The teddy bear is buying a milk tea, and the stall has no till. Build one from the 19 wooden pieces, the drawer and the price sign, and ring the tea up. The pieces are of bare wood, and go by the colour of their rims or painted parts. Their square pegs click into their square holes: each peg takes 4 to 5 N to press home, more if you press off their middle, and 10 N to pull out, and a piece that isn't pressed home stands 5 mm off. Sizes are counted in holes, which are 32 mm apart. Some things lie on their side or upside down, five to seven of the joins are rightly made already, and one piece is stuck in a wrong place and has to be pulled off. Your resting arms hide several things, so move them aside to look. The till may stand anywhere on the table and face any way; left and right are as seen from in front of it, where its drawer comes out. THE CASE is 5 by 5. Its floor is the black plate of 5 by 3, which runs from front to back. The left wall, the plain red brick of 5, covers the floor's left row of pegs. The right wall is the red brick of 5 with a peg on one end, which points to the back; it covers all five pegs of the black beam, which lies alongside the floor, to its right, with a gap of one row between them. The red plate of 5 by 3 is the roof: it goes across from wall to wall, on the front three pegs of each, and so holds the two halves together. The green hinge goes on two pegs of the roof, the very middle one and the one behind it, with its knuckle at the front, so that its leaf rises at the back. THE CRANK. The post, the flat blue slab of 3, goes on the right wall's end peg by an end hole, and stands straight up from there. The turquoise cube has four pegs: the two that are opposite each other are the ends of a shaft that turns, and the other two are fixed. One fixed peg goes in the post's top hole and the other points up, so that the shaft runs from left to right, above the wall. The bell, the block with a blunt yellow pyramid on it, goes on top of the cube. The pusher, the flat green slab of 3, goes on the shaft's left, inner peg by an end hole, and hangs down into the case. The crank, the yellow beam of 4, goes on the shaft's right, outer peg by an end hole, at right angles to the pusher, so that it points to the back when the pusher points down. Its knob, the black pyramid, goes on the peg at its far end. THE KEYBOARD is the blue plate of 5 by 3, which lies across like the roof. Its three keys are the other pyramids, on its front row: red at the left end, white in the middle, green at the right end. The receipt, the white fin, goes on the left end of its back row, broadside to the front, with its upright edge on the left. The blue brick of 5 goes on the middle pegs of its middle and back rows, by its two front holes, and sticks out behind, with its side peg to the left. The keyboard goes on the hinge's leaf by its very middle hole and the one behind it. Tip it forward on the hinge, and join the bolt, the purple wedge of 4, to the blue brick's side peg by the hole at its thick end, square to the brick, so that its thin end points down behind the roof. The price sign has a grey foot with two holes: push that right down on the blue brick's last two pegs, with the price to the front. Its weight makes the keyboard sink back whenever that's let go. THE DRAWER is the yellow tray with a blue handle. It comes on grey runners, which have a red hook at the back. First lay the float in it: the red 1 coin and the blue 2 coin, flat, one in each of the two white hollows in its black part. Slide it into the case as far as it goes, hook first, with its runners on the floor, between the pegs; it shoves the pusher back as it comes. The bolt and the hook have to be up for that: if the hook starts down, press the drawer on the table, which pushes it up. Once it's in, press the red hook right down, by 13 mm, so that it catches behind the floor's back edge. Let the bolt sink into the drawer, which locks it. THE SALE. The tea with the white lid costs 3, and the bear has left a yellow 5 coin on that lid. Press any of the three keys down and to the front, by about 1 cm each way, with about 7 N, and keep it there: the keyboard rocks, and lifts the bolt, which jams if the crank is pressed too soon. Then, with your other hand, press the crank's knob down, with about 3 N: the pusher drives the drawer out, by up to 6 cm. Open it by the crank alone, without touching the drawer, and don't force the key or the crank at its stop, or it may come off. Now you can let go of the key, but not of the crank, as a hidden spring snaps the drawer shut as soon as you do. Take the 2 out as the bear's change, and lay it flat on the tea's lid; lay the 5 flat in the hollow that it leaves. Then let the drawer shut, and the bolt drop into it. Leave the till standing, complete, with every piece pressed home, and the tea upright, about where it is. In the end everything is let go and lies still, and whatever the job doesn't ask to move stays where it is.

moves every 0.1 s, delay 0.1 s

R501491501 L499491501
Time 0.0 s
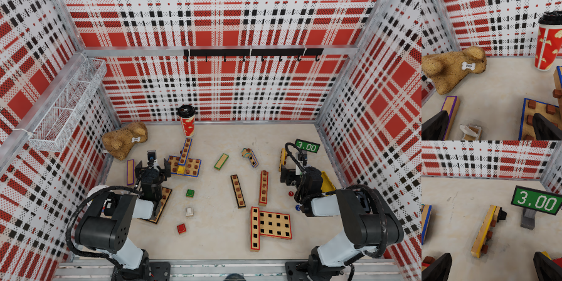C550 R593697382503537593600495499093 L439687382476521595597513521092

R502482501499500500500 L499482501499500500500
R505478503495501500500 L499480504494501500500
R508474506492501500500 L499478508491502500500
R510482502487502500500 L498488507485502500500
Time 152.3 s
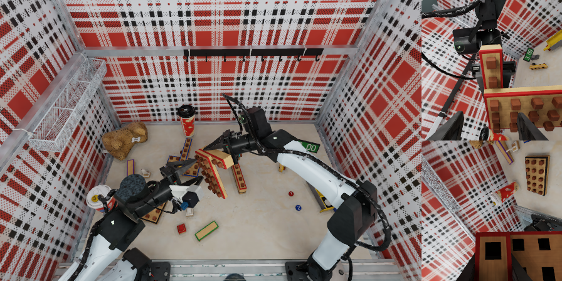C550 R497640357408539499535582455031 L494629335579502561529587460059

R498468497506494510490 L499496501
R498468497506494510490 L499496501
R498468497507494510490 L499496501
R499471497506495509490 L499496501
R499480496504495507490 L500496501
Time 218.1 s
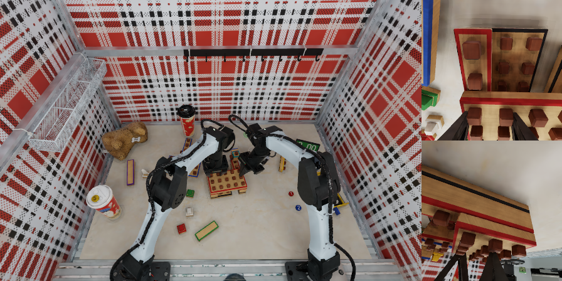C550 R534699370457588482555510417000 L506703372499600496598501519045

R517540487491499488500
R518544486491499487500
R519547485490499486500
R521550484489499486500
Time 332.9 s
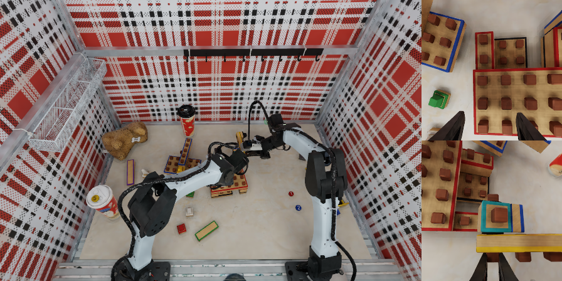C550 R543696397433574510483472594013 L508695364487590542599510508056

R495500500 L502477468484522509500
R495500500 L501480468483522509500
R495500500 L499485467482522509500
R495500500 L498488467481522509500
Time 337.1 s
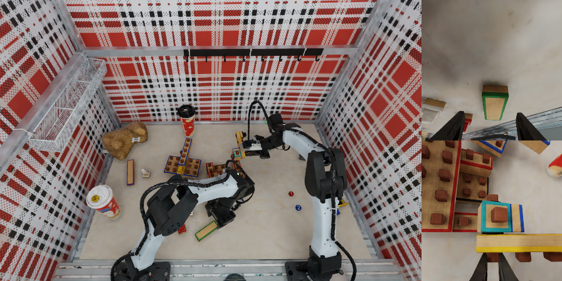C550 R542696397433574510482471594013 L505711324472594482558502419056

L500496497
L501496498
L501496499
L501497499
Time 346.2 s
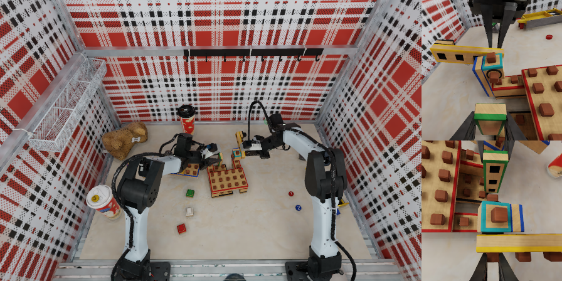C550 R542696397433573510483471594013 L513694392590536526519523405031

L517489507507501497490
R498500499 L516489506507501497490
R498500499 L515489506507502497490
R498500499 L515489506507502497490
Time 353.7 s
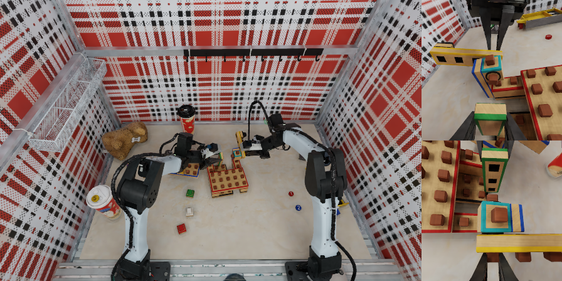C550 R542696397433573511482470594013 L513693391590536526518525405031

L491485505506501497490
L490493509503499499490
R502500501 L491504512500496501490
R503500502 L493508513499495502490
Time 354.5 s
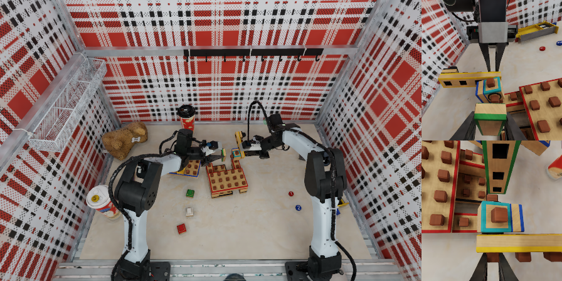C550 R541696397433573510482470594013 L516685390593528522512532406031

R503500502 L490520514496493504490
R503500502 L488522514496493504490
R503500501 L488522514495493504490
R503500502 L488523514495493504490
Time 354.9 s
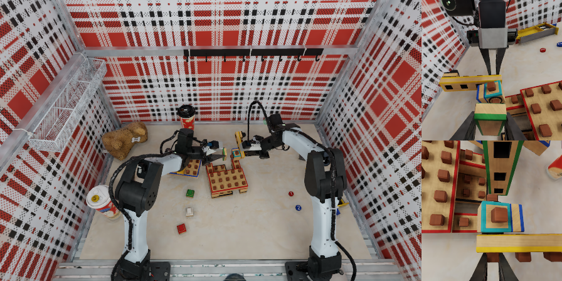C550 R541696397433573510482470594013 L517684390594527522512533406031

R503500501 L488523514495493504490
R503500501 L488523514495493504490
R503500501 L488524513495493504490
R503500501 L487524513495492504490
R502500501 L488524513495493504490
R502500501 L488524513494493504490
R503500501 L487525513494493504490
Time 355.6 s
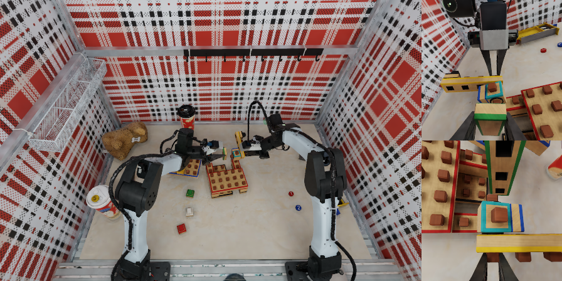C550 R541696397433573510482470594013 L517683391594527522513534407031

R503500501 L487525513494493504490
R502500501 L487525513494492504490
R502500501 L487525513494492504490
R502500501 L487525513494493504490
R502500501 L487525513494493505490
R502500501 L487525513494493505490
R502500501 L487525513494493505490
R502500501 L487526512494493505490
R502500501 L487527512494493505490
R502500501 L489525510494493504490
R502500501 L490522510495493504490
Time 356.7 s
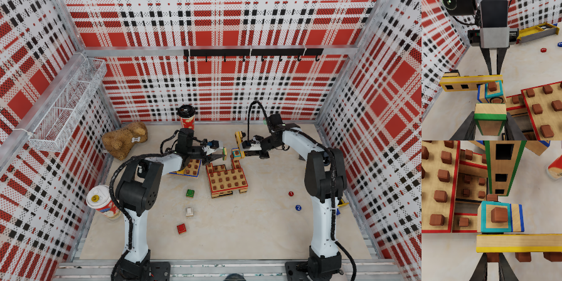C550 R541696397433573510482470594013 L517684391594528522513533406031

R502500501 L490521510496494504490
R502500501 L490521510495494504490
L489521510496494504490
L490521510496494504490
L488523510495493504490
L487524511495492504490
L491526511495492504490
L494528510495493503490
L497530509495493503490
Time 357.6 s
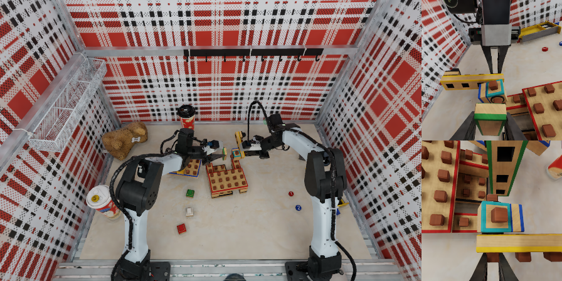C550 R541696397433573510482470594013 L517685392593528523514533407031

L498529509495493503490
L498526508495493503490
L498525507495494503490
L497525507496493503490
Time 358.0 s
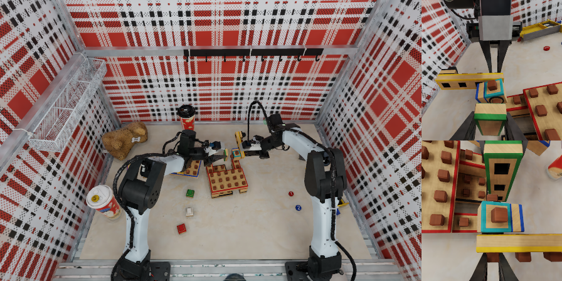C550 R541696397433573510482470594013 L519687392593528523514532406031

L495525508496493504490
L495525508496493504490
L494526507495494504490
L493526508495494503490
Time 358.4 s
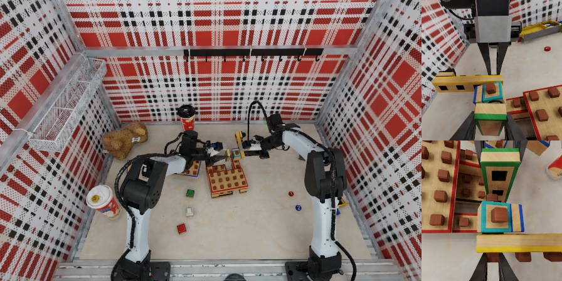C550 R541696397433573510482470594013 L521687391593528524514532406031

L492525508495494503490
L492523508495494503490
L491521508496494503490
L491521508496494503490
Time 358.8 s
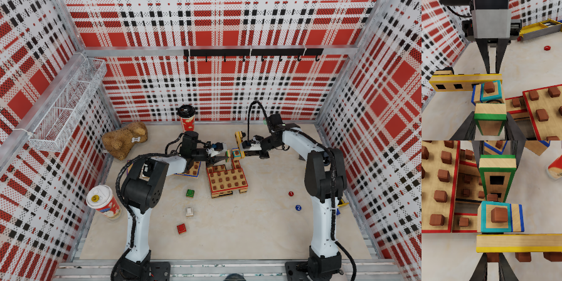C550 R541696397433573510482470594013 L521688391593528524514532406031

L491521508496494503490
L491521507496494503490
L491521507496494504490
L491521507496494504490
L491522507495494504490
L491522507495494504490
L491522507495494504490
L491522507495494504490
L491522507495494504490
L492520506496495503490
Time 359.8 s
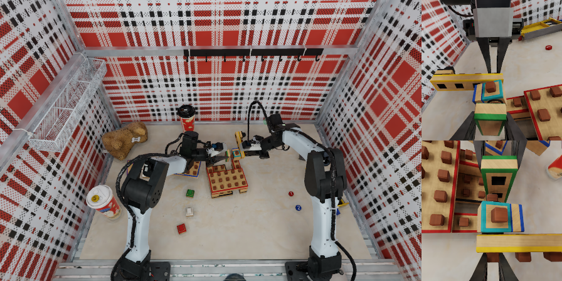C550 R541696397433573510482470594013 L521689392593529525515532406031

L494516503496496502490
L496510501497497501490
L496505500
L497504500
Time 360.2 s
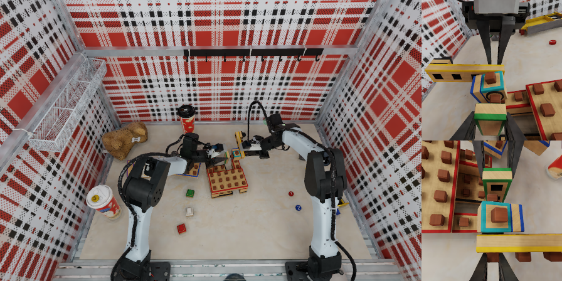C550 R541696397433573510482470594013 L520693393591531527518530406031

L497503500
L497503500
L497503500
L497503500
L497503500
L497503500
L498502500
L498501501
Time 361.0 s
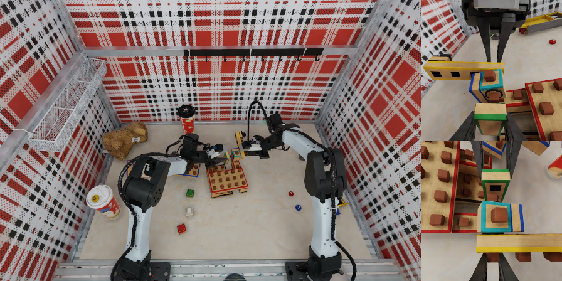C550 R542696397433573510482470594013 L520694392591532527518528406031

L498500502
L498499502
L500500502
L502500501
L504501501
L506501501
L505502500
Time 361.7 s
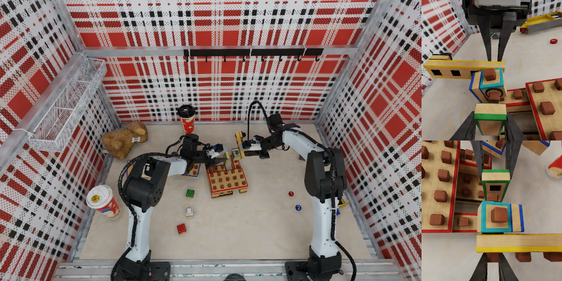C550 R542696397433573510482470594013 L520694393591532528519528406031

L505502500
L505500500
L505500499
L504500499
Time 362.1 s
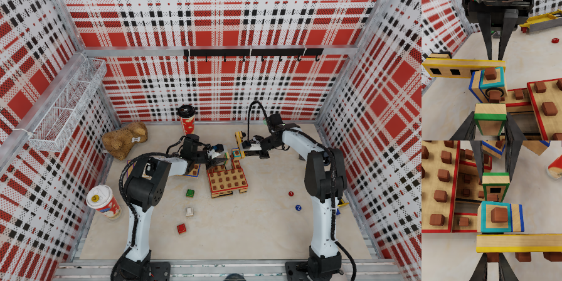C550 R542696397433573510482470594013 L520695393590532528519528406031

L504500499
L503500499
L503500499
L503500499
L502500500
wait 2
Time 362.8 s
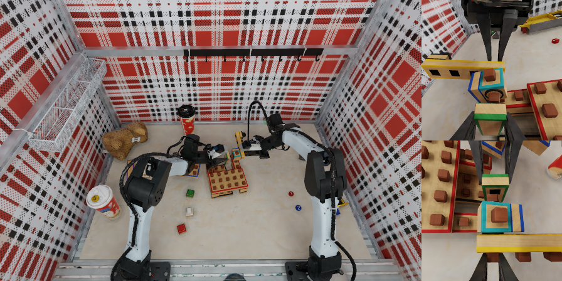C550 R542696397433573510482470594013 L521695393591532528519529406031

hold
L503500498501501500490
L505500497501502500490
L504500497
L503499498
L501498500
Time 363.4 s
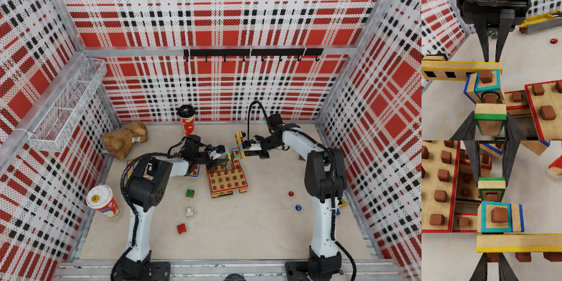C550 R542696397433573510482470594013 L522695392591532527518528406031

L500498500
L500498500
L500498500
L500498500
L500498500
L500498500
L500498500
L500498500
L500498500
L500498500
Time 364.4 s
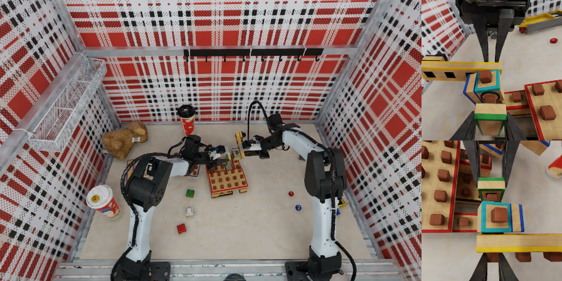C550 R542696397433573510482470594013 L522695392591532527518529406031

hold
L501498500
L501498500
L501498500
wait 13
R496499499
R492499497500499501490
R490498496
R487498495500498502490
R487498494
R486498493499498502490
R484498492499497502490
R484498492499497502490
R484498492499497502490
R487498494499498502490
R490499495500499501490
R492499497
R495500497500500501490
R494500497
R494500497
R494500497
R494500497
R494500497
R494500497
R495500497
R495500497
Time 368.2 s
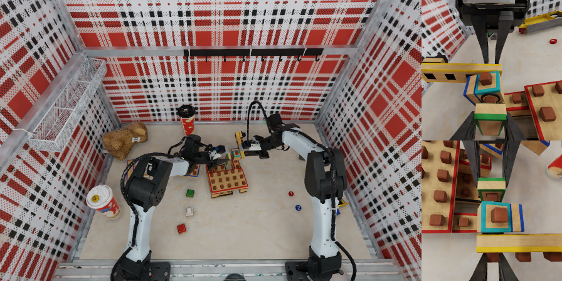C550 R541696397433573511482470594013 L522695392591531527518529406031

R495500497
R495500497
R495500497
R495500497
R495500497
R495500497
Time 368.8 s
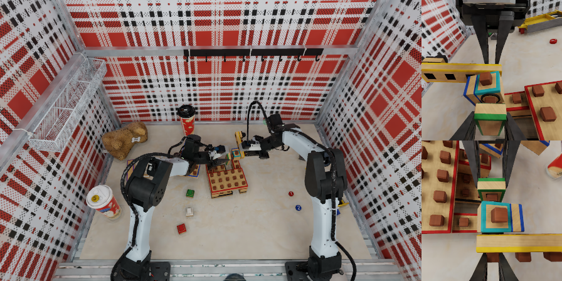C550 R541696397433573511483470594013 L522695392591531527518529406031

R496500497
R492499496499497502490
R488497494499496503490
R485497493499495503490
R483496492498495504490
R485496493498495504490 L501500500
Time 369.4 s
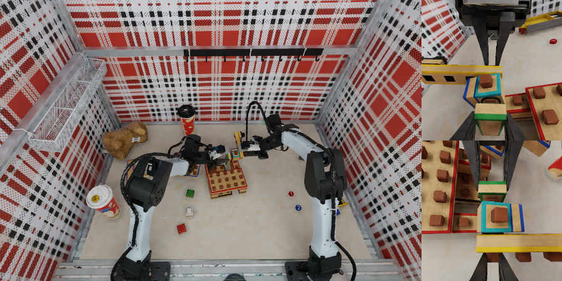C550 R540696397433573511482469593013 L522695392591531527518529406031

R486496493498495504490 L502499501
R486495494498496504490 L504499500
R486496494498495505490 L506498500501500500490
R486496494498495505490 L508498500502501499490
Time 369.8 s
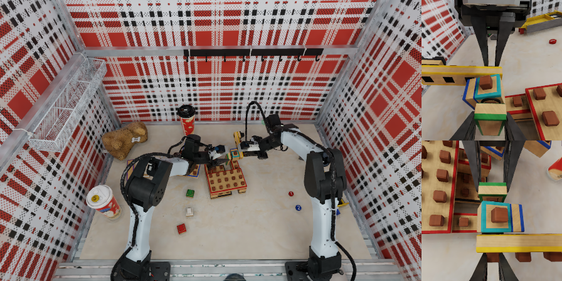C550 R540696397433574511482469593013 L522695392591531527517529406031

R486496494498495505490 L509497499
R490496495499496504490 L509497499
R492497496499497504490 L509498499
R494497497499497503490 L509498499
R497498498499498503490 L508498500
R500499499498499502490 L507499500
R501499500 L506499501501500500490
L506499501
L506499501
L506499501
L506499501
L506499501
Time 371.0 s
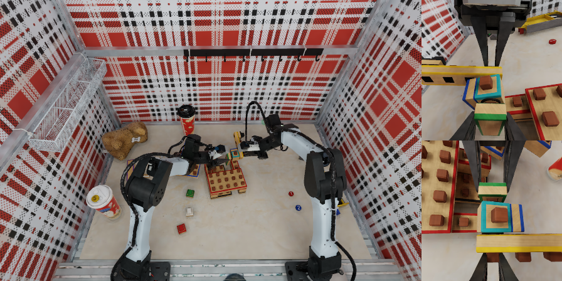C550 R540696397433574511482470594013 L522695392591532526517528406031

L505499501
R498499501 L503499501
R498499501
R498499501
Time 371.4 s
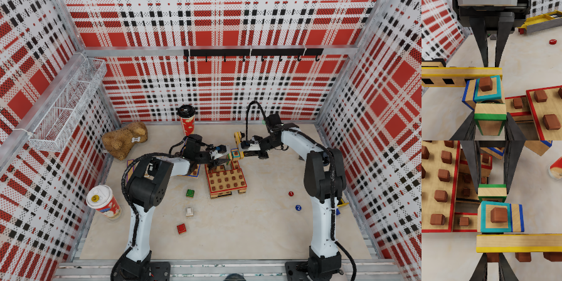C550 R541696397433574509482472594013 L523695392591532526517529406031

R498499501
R498499501
R498499501
R498499501
R498499501
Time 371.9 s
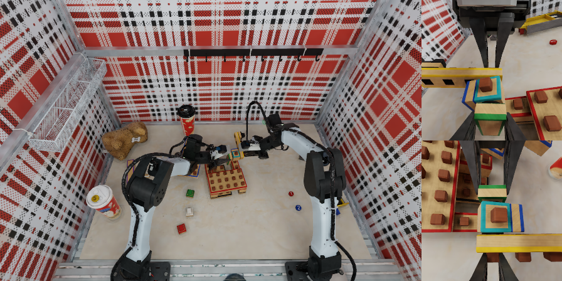C550 R541696397433574509482472594013 L523695392591532527517529406031

R498499500
R498499500
R498499500
R498499500
R498499500
R498499500
R498499500
R498499500
R498499500
R498499500
R498499500
R495499498 L501499500
R493498496501498502490 L502499499
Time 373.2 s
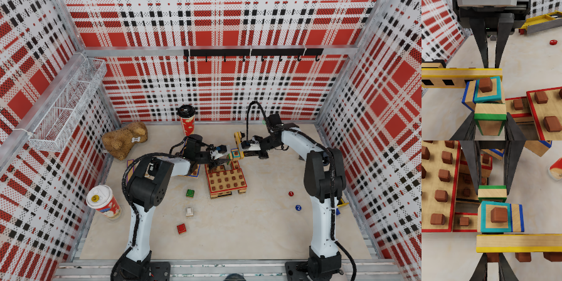C550 R541696397433573509482471594013 L524695392591531527517529406031

R490498494500497503490 L506498497500501499490
R487497493500496503490 L509496495500502499490
R484496491500496504490 L512494493501503498490
R482496490500495504490 L516492491501505498490
R479495489500494505490 L517492490502505498490
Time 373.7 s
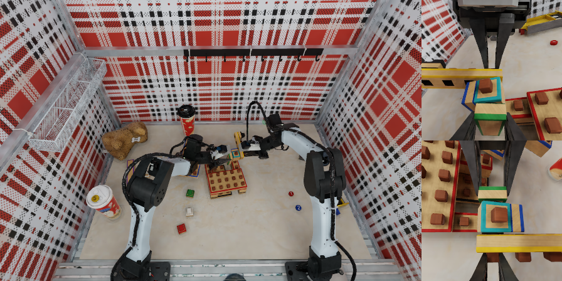C550 R541696397432573509481471594013 L524695392591531527518529406031

R477495488499494505490 L519491489502505498490
R477495488499494505490 L519491489502505498490
R478495488499494505490 L518491489502505498490
R477495488499494505490 L519491489502506498490
R478495488499494505490 L519490489502506498490
R478495488499494505490 L519490489503506497490
R477495488499494505490 L519489489503506497490
R477495488499494505490 L519489489503506497490
R477495488499494505490 L519489489503506497490
R478495488499494505490 L519490489502506498490
R477495488499494505490 L519491489502506498490
R483496491500496504490 L513493492502504498490
R488497493500497503490 L509495494501503499490
R489498494500497503490 L509496495
R492498495500498502490 L506497496500502499490
R495499497 L504499498500501500490
R498499498500499501490 L501500499499500500490
R498499498
R500500499500500500490 L499501500
R503501500 L497502501498499500490
R506501501500502499490 L495503502
R506501502 L494504502498498501490
R506501502 L494504502
R506501502 L494504502
R506501502 L494504502
R506501502 L494504502
R506501501 L494504502
R504501501 L496504501
R504501501 L497504500
R504501501 L497504500
R504501501 L497504500
R504501501 L497504500
R504501501 L497504500
R504501501 L497503500
R504501500 L497503499
R504501501 L497503499
R504501501 L498503499
R504501501 L498503499
R504501501 L498503499
R504501501 L497503499
R504501501 L498503499
R504501500 L498503499
R504501500 L498503499
R503501500 L497503499
R503501500 L498503499
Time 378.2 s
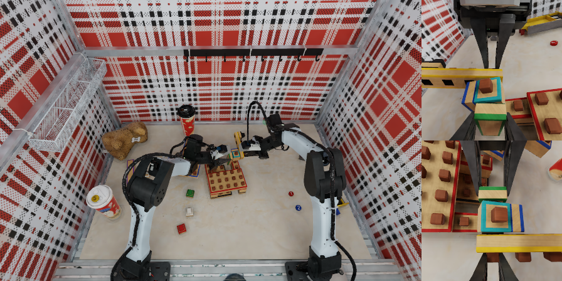C550 R541696397432573509481471594013 L524695392591531527518529406031

R503501500 L498503499
R503501500 L498503499
R504501500500501498518 L498503499498500500518
R503501500500501498518 L498503499498500501518
R503501501501501498515 L498503499498500500513
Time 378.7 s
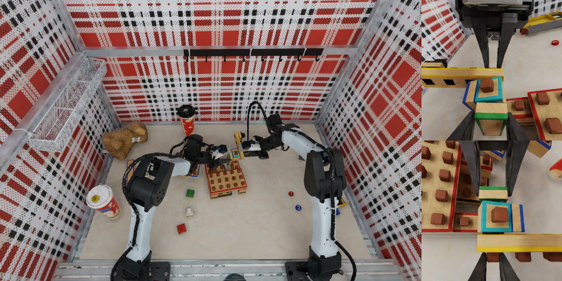C550 R541697396432573509482471594029 L523695393591532528519528406047

R502500501 L499503497
L499503498
R500498502 L499503499
R504489504502500499500 L492498497500500501500
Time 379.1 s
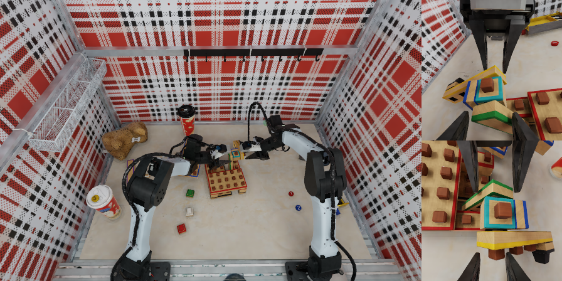C550 R541698396432573509482472594029 L524695393591532527519528406047

R509481505502499500500 L485494496501501501500
R522475507501501498500 L472489494501499501500
R532472508501503497500 L463480492500498501500
R529479504499503496500 L469475491
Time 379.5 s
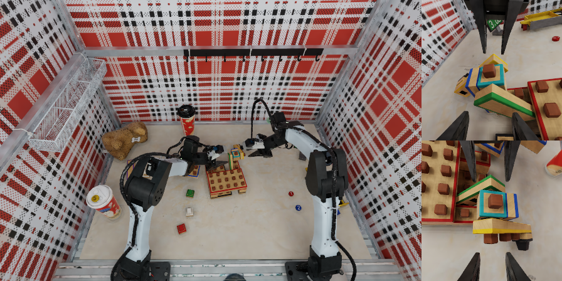C550 R546693398432573510484472595029 L518697393589534530522525406047

R532488499497505493500 L473468492501498501500
R535493496496507490500 L474470491498497502500
R538496496496509488500 L472474490495494503500
R543495496496511487500 L468476493493491504500
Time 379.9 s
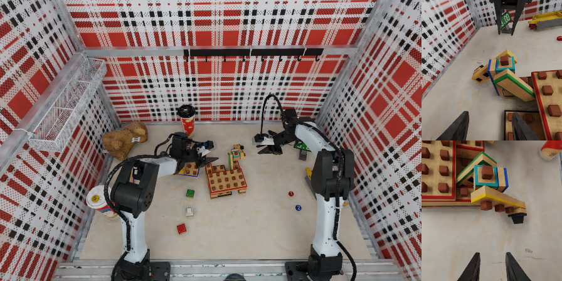C550 R557692399436576512490477597029 L507689393586536536528526408047

R547493496496512486500 L468478493492489505500
R543492494496512486500 L472483492491490504500
R542492491496512486500 L472485490490489504500
R543493489495513485500 L471486489490488504500
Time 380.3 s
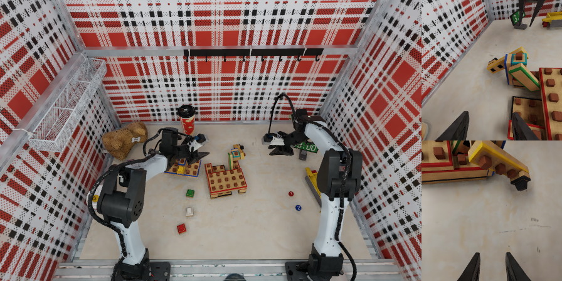C550 R572693398448584514500484599029 L496681394578542546540523411047

R540494488495512486500 L473488488490489504500
R543495487494513486500 L476488488492491503500
R544497485494513485500 L480490487492492503500
R540496485494512486500 L484492487493494502500
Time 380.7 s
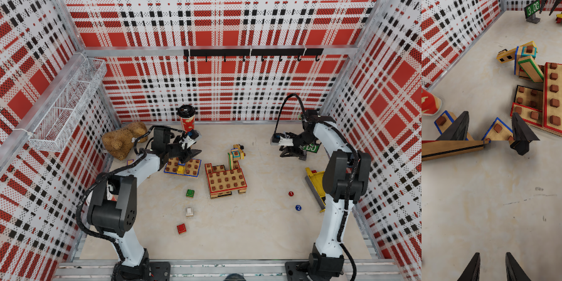C550 R585694395459590514511489599029 L487677393570548552550518415047

R541495482494513486500 L491493488495496501500
R542494481494513485500 L496494490497499500500
R540494481494512486500 L500496491
R542494480494512485500 L501496492
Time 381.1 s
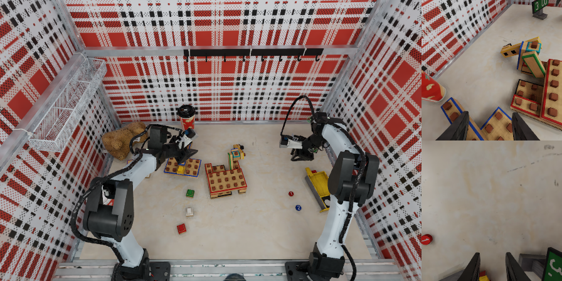C550 R596695391470594513522494597029 L484677392567551554554516417047

R542495478493513485500 L502495493
R539495477493512486500 L502495493
R540495476493512486500 L502494493
R540495475493512485500 L502494493
